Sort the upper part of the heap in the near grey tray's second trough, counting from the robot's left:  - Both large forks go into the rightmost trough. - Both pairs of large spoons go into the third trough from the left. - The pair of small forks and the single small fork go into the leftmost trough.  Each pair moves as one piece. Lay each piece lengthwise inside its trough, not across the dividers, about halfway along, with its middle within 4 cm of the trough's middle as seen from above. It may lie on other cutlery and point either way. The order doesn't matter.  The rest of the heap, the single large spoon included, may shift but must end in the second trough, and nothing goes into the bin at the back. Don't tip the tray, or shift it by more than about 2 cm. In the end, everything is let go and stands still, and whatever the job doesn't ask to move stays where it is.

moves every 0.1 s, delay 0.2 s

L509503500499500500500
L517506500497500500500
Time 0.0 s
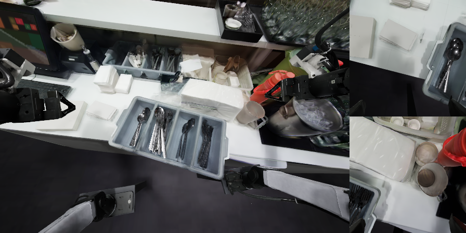C562 R592569308498590543600498508092 L420571293494589545599500514092

L528511499495499500488
L534513497495498500488
L529511495495496500495
L528510494496495500491
L530510494496494501491
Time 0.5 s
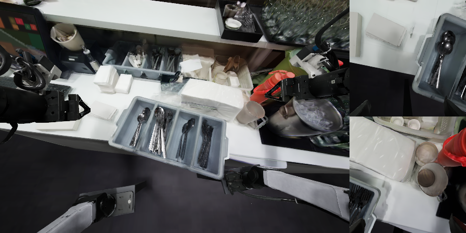C562 R592569308498590543600498508092 L431576294497592540600499509081

L531511494495494501495
L531511494495494501491
L531514495495493501491
L531516496494494501500
L531517497493494501491
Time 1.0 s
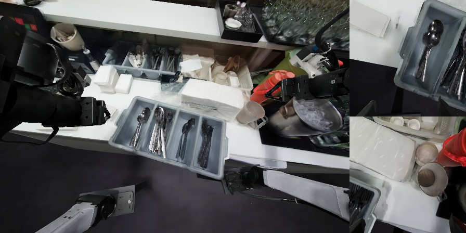C562 R592569308498590543600498508092 L447580292497594534600500509065

L533516497493494501491
L532515498494494501495
L532514498495494501490
L534513499496494501491
L533512499496494500500
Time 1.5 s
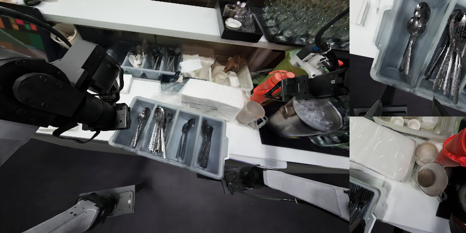C562 R592569308498590543600498508092 L462587290497597523600501509052

L534511500496495500491
L536509501496495500491
L536507501497496499500
L536510500496496498491
L537513499495496498491
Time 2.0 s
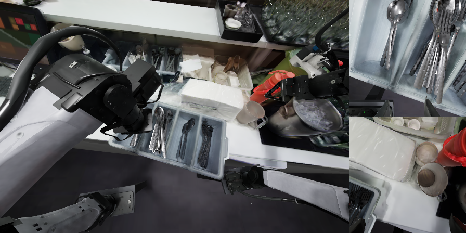C562 R592569308498590543600498508092 L477595289495599514599504510037

L537514499495496497500
L531516501494497497500
L523515503495497497500
L520513505496498496500
L518511505498499496500
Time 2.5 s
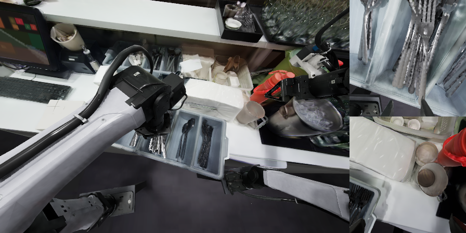C562 R592569308498590543600498508092 L488603287493600504599506512028

L515507505499499497500
L512506505499499497500
L509506506
L508506508499500497500
L506506508
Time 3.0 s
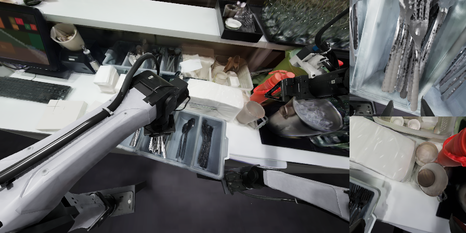C562 R592569308498590543600498508092 L492608288495600499599505513028

L506507508498500498500
L505506509
L504503509
L504500508
L504499507
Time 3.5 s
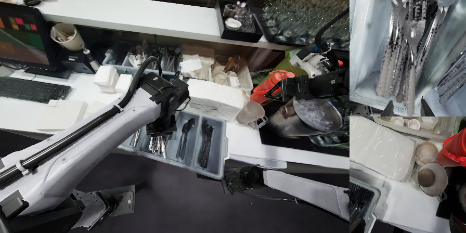C562 R592569308498590543600498508092 L493611288496600495599505514028

L504499507
L503499506
L502498503
L501498502
L501498502
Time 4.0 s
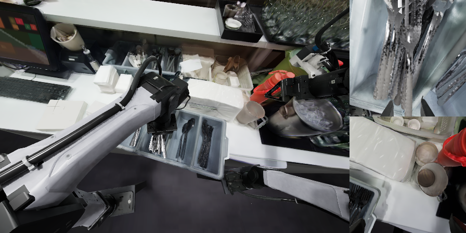C562 R592569308498590543600498508092 L494612290497600496599504513028

L501498502
L501498502
L501498502
L501499501
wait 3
L500506502
L499511504
L497514502
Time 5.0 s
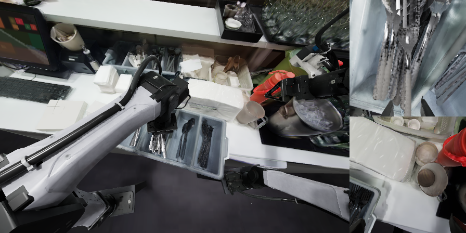C562 R592569308498590543600498508092 L495611291498600497599503513028

L495517498497500503500
L495517496496500503500
L495517496497500503500
L495516496497500502500
L495515495497500502500
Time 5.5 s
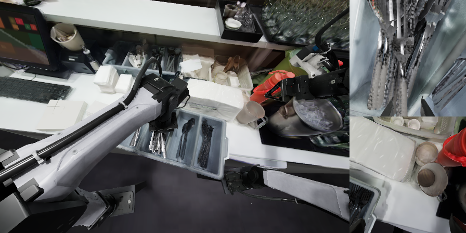C562 R592569308498590543600498508092 L495614293499600499599501514028

L495515495497500502500
L495514494497500502500
L495511494497500502500
L495509494497500503500
L495508495498500502500
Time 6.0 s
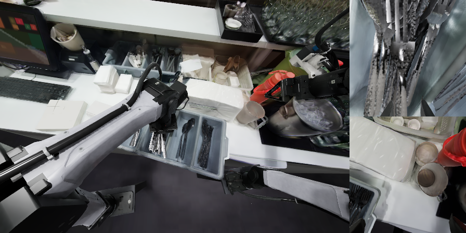C562 R592569308498590543600498508092 L495617293499600498599501514028

L495508495498500502500
L495507495498500502500
L495506495498500502500
L495506495498500502500
L495506495498500502500
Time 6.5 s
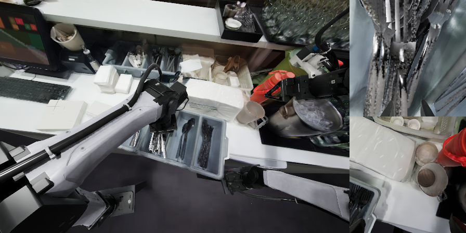C562 R592569308498590543600498508092 L495618293499600498599501514028

L495506495498500502500
L496504496
L498502498
hold
hold
hold
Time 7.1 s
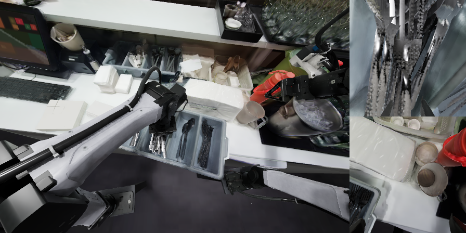C562 R592569308498590543600498508092 L494620292498600496599503514028

L499500499500500501472
L499500499500500501472
L499500500500500501493
L499500499500500501494
L499500500500500501494
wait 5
L499495500501500499494
L500490500503500498494
L500486500504500497494
L499481500505500497494
L499475499507500495494
L499470500508500494494
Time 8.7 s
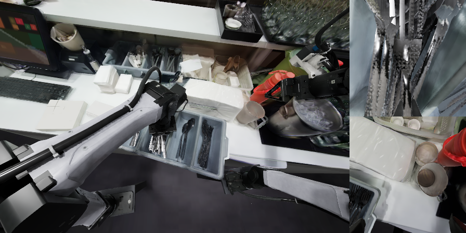C562 R592569308498590543600498508092 L494619292498600497599502514007

L505466499507501499494
L511465498505503504494
L528473500506505502494
L542487499506507499494
L543497494504507499494
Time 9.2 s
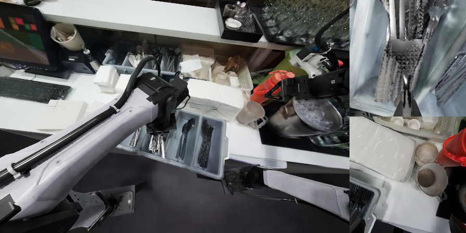C562 R592569308498590543600498508092 L495609291498600501599502511007

L544498493504506499494
L545497493504506498494
L545497493504506497494
L532496495503504498494
L532496495504504498494
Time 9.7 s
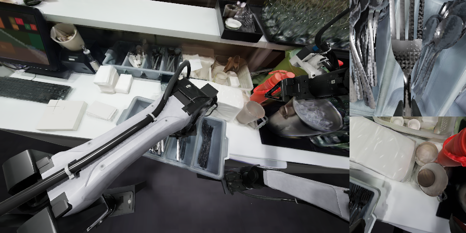C562 R592569308498590543600498508092 L513610289499600506600501498007

L537495495504505497494
L544497492504507497494
L533498493503505497494
L533498493503505498494
L537496494503506497494
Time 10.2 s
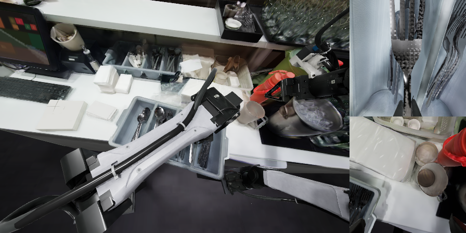C562 R592569308498590543600498508092 L528611286501600508599500488007

L545497492504507496494
L533498491503506497494
L532503492503506498494
L533507493503506499494
L539513493503507499494
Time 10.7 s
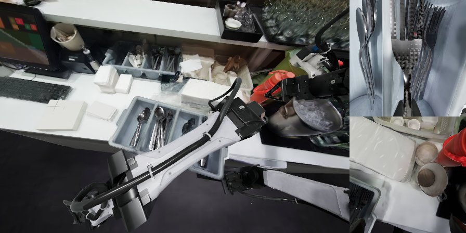C562 R592569308498590543600498508092 L542613283504599510598498479007

L528525492501506501494
L517531495501504502494
L508529497501502502494
L503521497501502502494
L501517497500502502494
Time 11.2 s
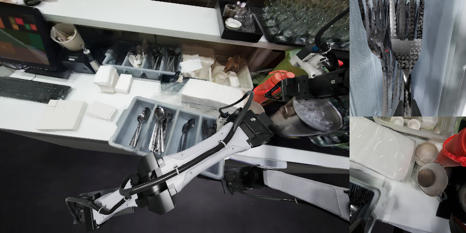C562 R592569308498590543600498508092 L552622281504599510596499474007

L501513499499502502494
L501511500
L502513501
L501514500499501501494
L501510499
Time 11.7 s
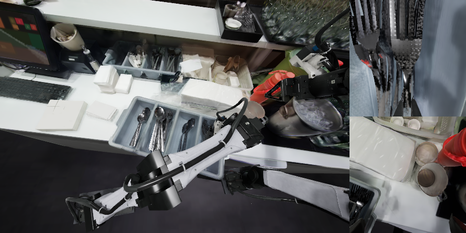C562 R592569308498590543600498508092 L552630281500600509596502473007

L502510499498501501494
L502511500
L502512501498501501494
L502510501
L502507502
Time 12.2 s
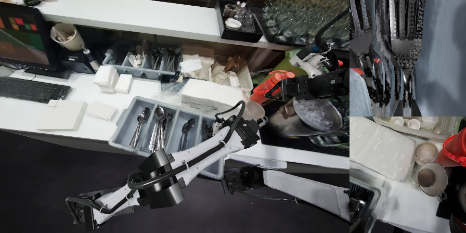C562 R592569308498590543600498508092 L551633281498600508596504472007

L501506503499500500514
L500506502499500500510
L501506502499500500507
L501504501
L502504500
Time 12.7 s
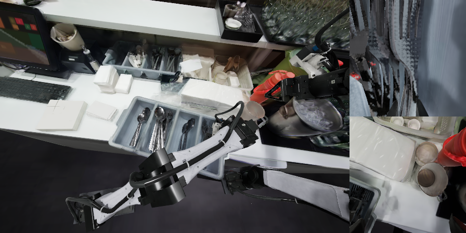C562 R592569308498590543600498508092 L551635281498600507596504471018

L502504500
L502504500
L502504500
L502504500
L502503500
L502503500
L502503500
L502503500
L502503500
L502503500
L502503500
L502503500
L502503500
L502503500
L501503501
L500502501
L499502501
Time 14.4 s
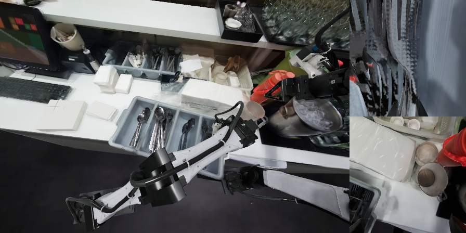C562 R592569308498590543600498508092 L552635281499600507596503471017

L499501501
L498500501
L498498501
L498498502
L498489501501500499500
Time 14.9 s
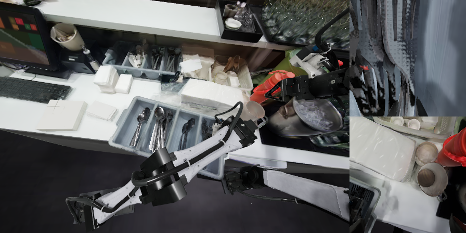C562 R592569308498590543600498508092 L552636281499600506596503471017

L498480502502500498500
L498462502503499495500
L500443502505499492500
L492430504506498490500
L485420506507498487500
L485432505506498489500
L473450505504498494500
L463471503501498499500
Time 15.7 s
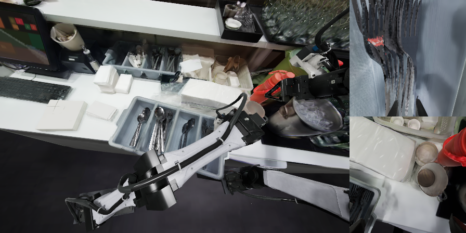C562 R592569308498590543600498508092 L550622283505599509596498472017

L459481504
L458478507500498499500
L457474506501498498500
L460474505501499497500
L459476504501499497505
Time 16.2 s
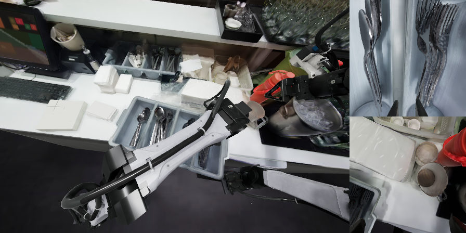C562 R592569308498590543600498508092 L535618286502600508597500477017

L458478504500499498505
L459480503
L459481504501499498500
L458481503501499498500
L461481503501499498500
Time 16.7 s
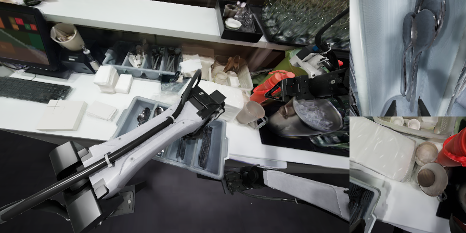C562 R592569308498590543600498508092 L518615289500600505598501481022

L460482504501499498500
L459483503500500499500
L459484502500500499500
L463486502500500499505
L469488501500501499505
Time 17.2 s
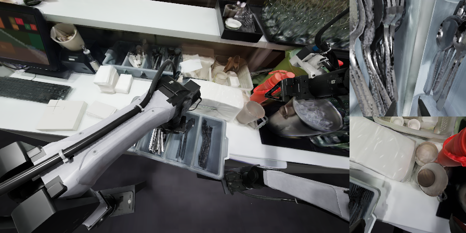C562 R592569308498590543600498508092 L502614294498600503599502486022

L474489499499501499500
L478489497
L483489496
L488490496500501499500
L491491496
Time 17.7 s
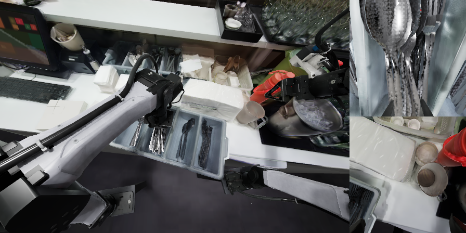C562 R592569308498590543600498508092 L491614297497600500599503487026

L493493497500501499500
L493495498499501499500
L494497498
L495499499498500499500
L497498497
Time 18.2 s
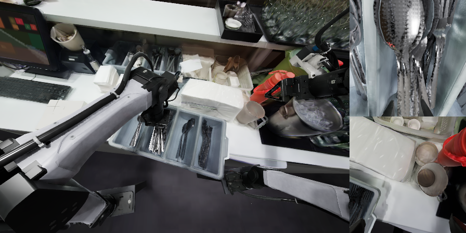C562 R592569308498590543600498508092 L488614299496600499599503487026

L498497497
L499494496
L499493496
L499493496
L499493496
L499493496
L499493498
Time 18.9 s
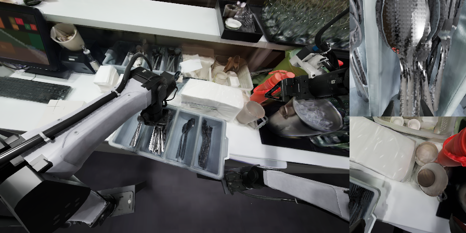C562 R592569308498590543600498508092 L487616299496600497599503487026

L500494498
L500494499
L500494499
L500494499
L500494499
L500494499
L500494499
L500494499
L500495499
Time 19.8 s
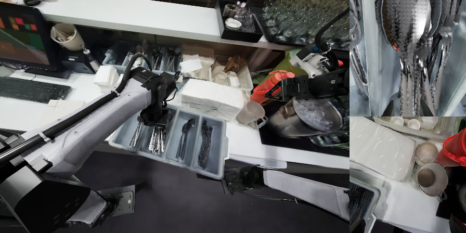C562 R592569308498590543600498508092 L487616298496600496599503487026

L500497499
L500500500
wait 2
L500507500
L500512500
L499514499
L499515499
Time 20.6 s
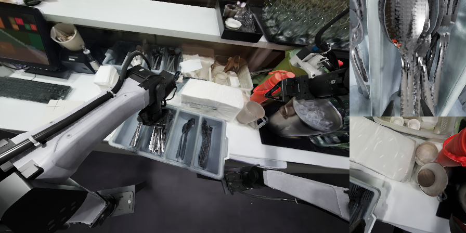C562 R592569308498590543600498508092 L487614298497600497599502487026

L500514499
L499514499
L499513499
L500512499
L500512499
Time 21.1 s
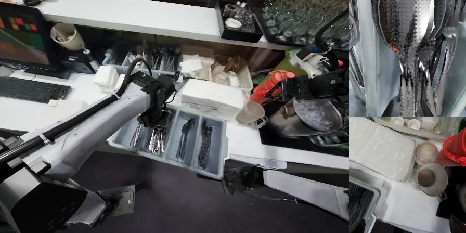C562 R592569308498590543600498508092 L486619298497600497599503487026

L500511499
L499509499
L500506499
L500505500
L500505500
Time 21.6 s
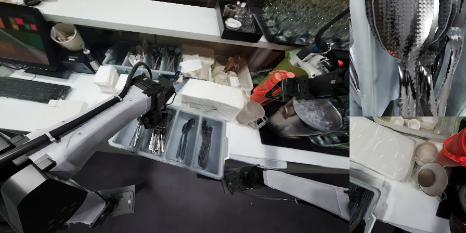C562 R592569308498590543600498508092 L486621298497600497599503487026

L500505500
L500505500
L500505500
L500505500
L500505499
L500503499
L500502500
hold
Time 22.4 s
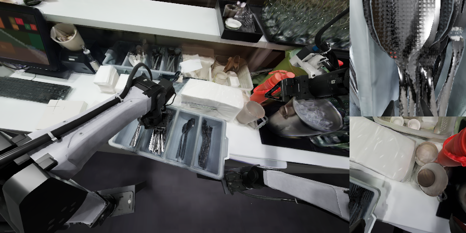C562 R592569308498590543600498508092 L486622298497600497599503487026

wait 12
L500501500500500500474
L500501500500500500474
L500501499500500501483
L500501499500500501483
L500501499500500500483
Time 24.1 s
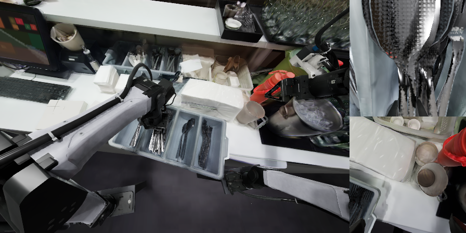C562 R592569308498590543600498508092 L486622298497600497599503487018

hold
hold
hold
hold
hold
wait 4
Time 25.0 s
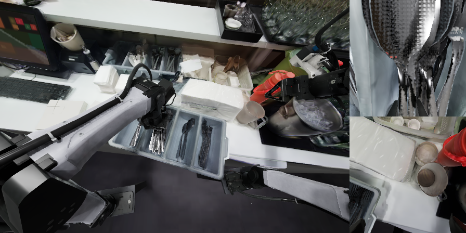C562 R592569308498590543600498508092 L486622298497600498599502487018

L499496500501500500490
L499490500502500499490
L500486500503500498490
L500482500505500497490
L500476500507500496490
L501470501508500495490
L507466501506501498490
L512465500503502501490
L527471499504504501490
L539483499507506500490
